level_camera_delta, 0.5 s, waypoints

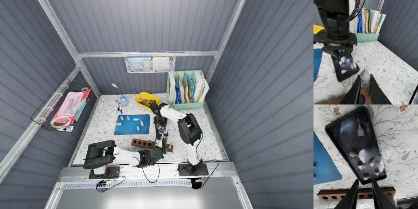R 22 823 445, 2 100 2, 98 -1 -22, 27. L 49 766 309, 49 26 83, 87 -23 -44, 20. Camera 892, -1 77 63, 100 1 0

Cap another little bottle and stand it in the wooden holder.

R487512505531486495501 L499565477502484522495
